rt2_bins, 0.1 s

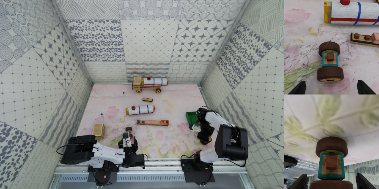R 151 -407 61, -34 -37 -86, 73 -68 0, 70. L 153 148 65, 87 3 -49, 8 -99 7, 75. Camera -112 59 894, 63 -1 -78, -1 -100 0

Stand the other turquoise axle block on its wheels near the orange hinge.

0 128 128 128 128 128 128 63 128 128 128 128 128 128 33
